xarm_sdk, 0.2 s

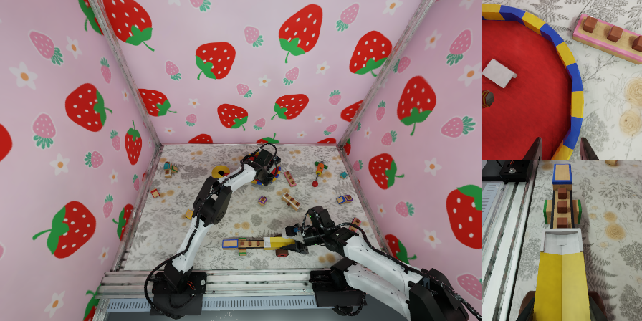R 124 -95 94, 0 84 -54, 100 0 -1, 38. L 458 -76 61, 36 -42 -83, -77 -63 -1, 31. Camera -114 86 904, 63 -2 -78, -2 -100 2
right.set_servo_cartesian([123.5, -95.4, 93.5, -179.1, -57.1, 89.0])
right.set_gripper_position(347)
left.set_servo_cartesian([458.2, -75.5, 61.3, -179.0, -34.0, -51.3])
left.set_gripper_position(288)

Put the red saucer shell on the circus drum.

right.set_servo_cartesian([123.5, -95.3, 93.4, -179.1, -57.1, 89.0])
right.set_gripper_position(0)
left.set_servo_cartesian([456.3, -97.2, 70.0, -180.2, -37.5, -53.2])
left.set_gripper_position(284)
